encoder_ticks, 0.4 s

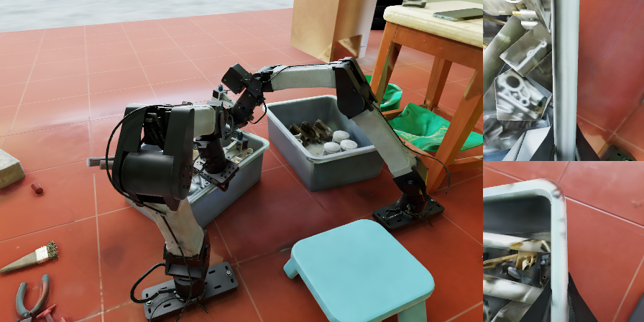R joints 38 135 122 -44 -1 13, 465 55 108, 41 35 -84, 45 -88 -14, 17. L joints -32 73 50 -51 6 29, 208 162 100, 17 -21 -96, -88 -47 -5, 16. Camera -412 360 647, 75 -31 -58, -38 -92 0
2481,3589,3431,1550,2035,2197,17,1686,2883,2611,1464,2111,2379,16

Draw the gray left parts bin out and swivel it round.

2480,3477,3298,1593,2127,2420,1,1726,2843,2632,1445,2197,2666,0
